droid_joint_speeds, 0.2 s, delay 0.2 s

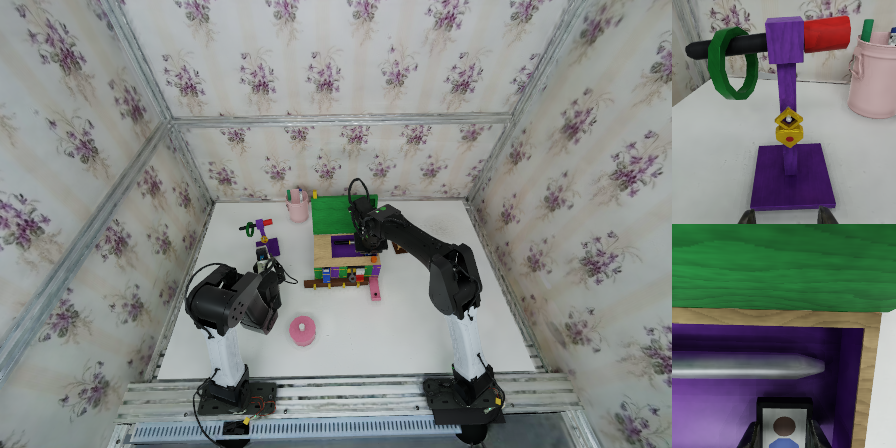R joints 31 126 109 -61 8 27, 420 -77 97, 27 0 -96, 5 -100 2, 29. L joints -17 112 22 79 -32 -5, 399 272 86, 95 25 -16, 25 -97 -1, 34. Camera -118 48 884, 64 -2 -77, -2 -100 0

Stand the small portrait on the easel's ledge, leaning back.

[-0.01, -0.14, 0.22, -0.26, 0.03, -0.02, 1.00, -0.15, -0.43, 0.26, -0.98, -0.17, -0.43, 0.73]
